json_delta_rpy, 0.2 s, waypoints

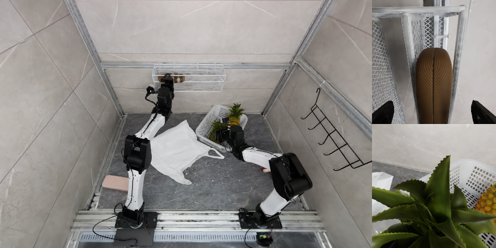R 464 -145 160, 88 30 -37, 33 -95 0, 65. L 646 167 383, 99 0 14, -14 -1 99, 88. Camera -120 68 897, 65 0 -76, 0 -100 1

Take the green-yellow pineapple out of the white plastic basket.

{"right": {"position": {"x": 7.1, "y": 2.7, "z": 14.1}, "rotation": {"roll": 0.7, "pitch": -2.4, "yaw": 0.0}}, "left": {"rotation": {"roll": 0.0, "pitch": 0.1, "yaw": 0.0}}}
